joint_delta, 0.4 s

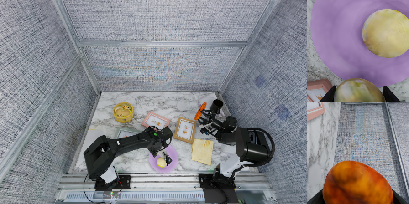R joints -15 96 27 68 -66 -88, 364 -247 178, 64 77 0, 3 -3 100, 80. L joints -60 92 63 -50 -1 83, 164 32 86, 12 -17 -98, -60 77 -21, 58. Camera -125 71 886, 65 -1 -76, -1 -100 0

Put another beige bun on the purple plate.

R500500500500500500497 L494495494512511503494
